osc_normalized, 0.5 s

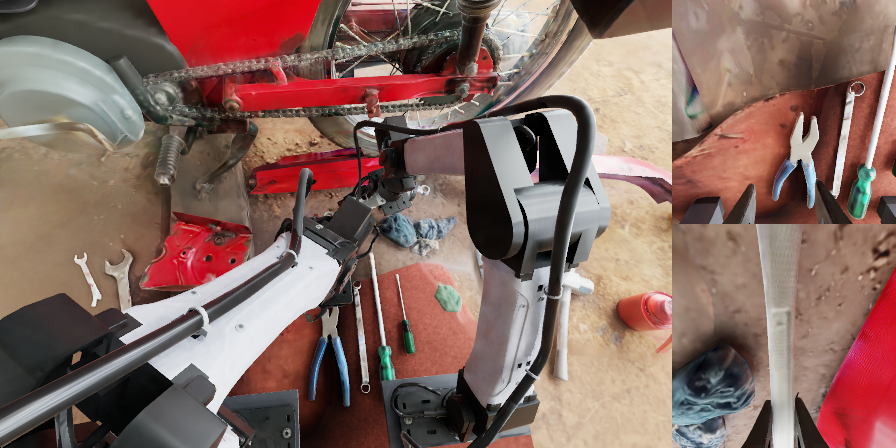R 431 -136 72, 22 -1 -98, 93 31 21, 13. L 204 33 149, 8 0 -100, -1 -100 0, 37. Camera 72 43 703, 44 -9 -90, -9 -99 6

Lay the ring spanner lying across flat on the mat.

[-0.445, -0.128, 0.034, -0.015, -0.042, -0.578, 1.00, 0.000, 0.000, 0.000, 0.000, 0.000, 0.000, 0.17]
